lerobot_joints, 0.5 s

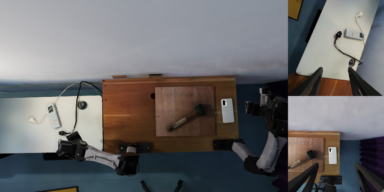R joints -13 76 99 -85 -4 -12, 272 -354 309, 45 -1 -89, 0 -100 2, 92. L joints 76 85 70 -46 3 -41, 95 662 159, 16 43 -89, 88 35 33, 63. Camera 271 238 1450, 5 0 -100, -4 -100 0
{"right_j1.pos": -12.8, "right_j2.pos": 76.5, "right_j3.pos": 98.8, "right_j4.pos": -85.1, "right_j5.pos": -4.5, "right_j6.pos": -12.0, "right_grip.pos": 100, "left_j1.pos": 76.0, "left_j2.pos": 85.3, "left_j3.pos": 69.7, "left_j4.pos": -46.3, "left_j5.pos": 3.2, "left_j6.pos": -40.6, "left_grip.pos": 69}

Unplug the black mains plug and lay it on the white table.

{"right_j1.pos": -12.8, "right_j2.pos": 76.5, "right_j3.pos": 98.8, "right_j4.pos": -85.1, "right_j5.pos": -4.5, "right_j6.pos": -12.0, "right_grip.pos": 100, "left_j1.pos": 76.7, "left_j2.pos": 84.2, "left_j3.pos": 69.5, "left_j4.pos": -47.3, "left_j5.pos": 3.6, "left_j6.pos": -40.3, "left_grip.pos": 69}
